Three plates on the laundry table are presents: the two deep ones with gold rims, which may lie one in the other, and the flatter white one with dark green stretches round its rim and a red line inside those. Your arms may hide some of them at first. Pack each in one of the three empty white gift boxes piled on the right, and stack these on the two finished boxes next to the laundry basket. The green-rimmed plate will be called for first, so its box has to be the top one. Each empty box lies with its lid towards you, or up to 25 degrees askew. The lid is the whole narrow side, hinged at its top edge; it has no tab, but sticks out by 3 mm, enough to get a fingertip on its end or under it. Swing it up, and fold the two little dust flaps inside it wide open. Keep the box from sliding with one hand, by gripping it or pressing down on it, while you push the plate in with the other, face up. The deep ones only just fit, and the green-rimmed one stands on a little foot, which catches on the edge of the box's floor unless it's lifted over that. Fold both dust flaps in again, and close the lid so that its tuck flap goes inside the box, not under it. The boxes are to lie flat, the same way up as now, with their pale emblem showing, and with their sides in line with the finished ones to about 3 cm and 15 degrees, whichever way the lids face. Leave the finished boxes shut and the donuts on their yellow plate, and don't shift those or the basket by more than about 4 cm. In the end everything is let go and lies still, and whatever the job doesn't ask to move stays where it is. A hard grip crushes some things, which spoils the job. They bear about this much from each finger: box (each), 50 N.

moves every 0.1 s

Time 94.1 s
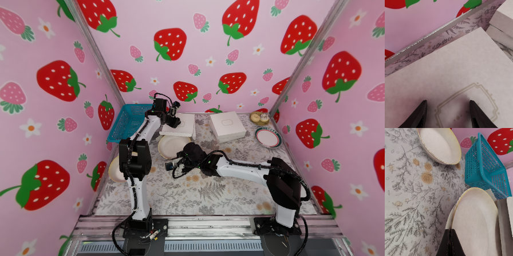C550 R476671335425556535487436576004 L476669404538573556582502442054

R496513517503502500497 L497513495495499502500
R495512513503501500497 L497513495495499502500
R494512509 L497513495495499502500
R494512507 L497513495495499502500
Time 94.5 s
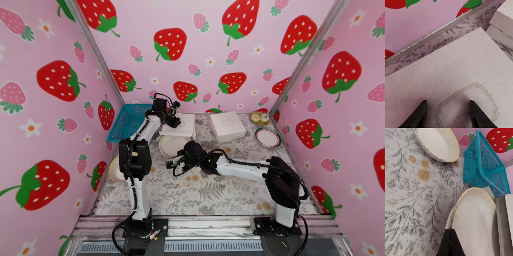C550 R477671337425556536488435575004 L476669404538573556582502442054

R494512507 L497513495495499502500
R494512507 L496513495495499502500
R495511506 L497513495495499502500
R498509503 L497512495495499502500
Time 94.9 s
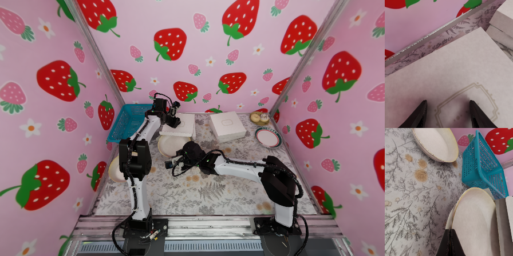C550 R475673339424554537488433573004 L476669404538573556582502442054

R500506501 L497512495495500502500
R501505500 L497512495495499502500
R502505499 L497512495496499502500
R502505499 L498512495495500502500
R502505499 L497513495495499502500
R502505499 L497512495495499502500
R502505499 L497512495496499502500
R502505499 L497513495495499502500
R502504499 L497513495495499502500
R501504499 L496512495495499502500
R502504499 L496512495495499502500
R502506503 L497512495496499501500
R502507508499500498497 L497513495495500502500
